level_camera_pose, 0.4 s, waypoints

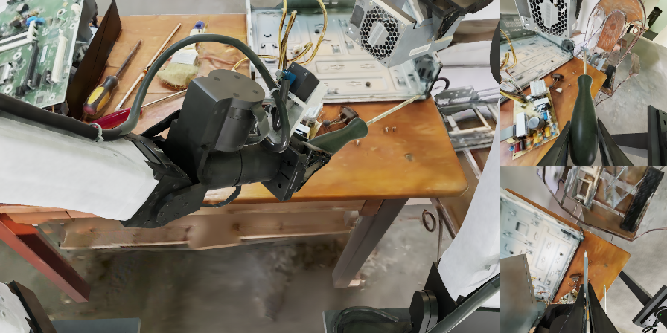R 284 359 499, 20 97 10, 49 -1 -87, 3. L 92 422 321, 78 44 44, 57 -22 -79, 33. Camera 542, 2 82 57, 100 -2 0
R571590375520597510549499413003 L523606330578544544557478421033

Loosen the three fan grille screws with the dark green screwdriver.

R571590375521597510548498412000 L544617336555538574580499441000
